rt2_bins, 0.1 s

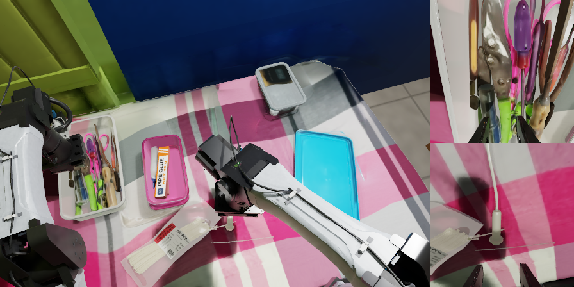R 258 -91 100, -5 2 -100, -32 -95 0, 37. L 482 268 82, 0 1 -100, 7 -100 -1, 28. Camera 151 -6 757, 39 -12 -91, -28 -96 0

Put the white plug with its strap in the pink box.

0 128 129 127 128 129 127 156 128 129 128 128 129 128 175
